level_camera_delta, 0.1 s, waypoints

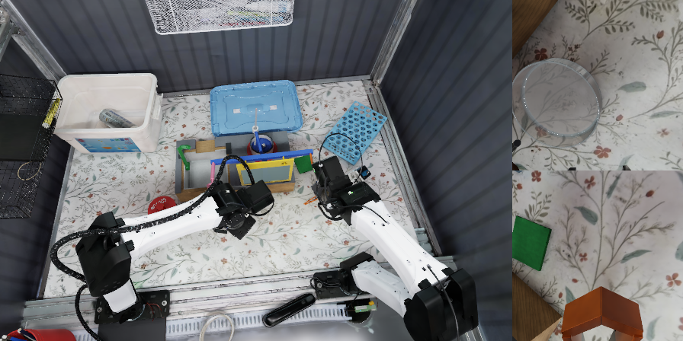R 186 815 351, 6 88 48, 57 36 -74, 25. L -80 834 273, -5 98 22, 76 18 -62, 24. Camera 923, -2 89 46, 100 2 0

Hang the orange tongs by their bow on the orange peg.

R498481493529475474494 L500500500499501500499
